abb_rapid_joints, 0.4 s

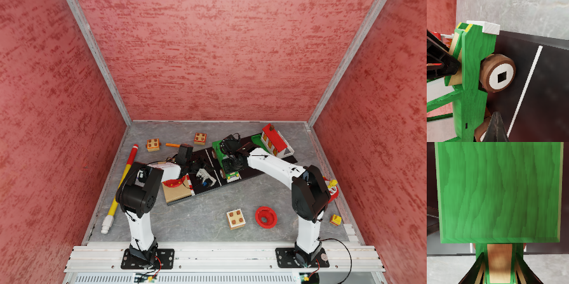R joints 39 112 90 -47 7 19, 364 -36 94, 35 12 -93, 33 -95 0, 31. L joints -19 109 57 7 42 113, 379 49 60, 26 -81 -53, -36 43 -83, 0. Camera -119 58 886, 63 -1 -78, -1 -100 1
T_ROB_R: MoveAbsJ [39.0,111.8,89.6,-47.4,6.9,18.7], vmax, fine, tool0;
T_ROB_R: g_MoveTo 30.7;
T_ROB_L: MoveAbsJ [-19.0,109.4,56.7,6.9,42.5,112.9], vmax, fine, tool0;
T_ROB_L: g_MoveTo 0.0;

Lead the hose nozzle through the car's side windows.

T_ROB_R: MoveAbsJ [39.2,111.3,89.5,-46.8,7.1,18.8], vmax, fine, tool0;
T_ROB_R: g_MoveTo 59.6;
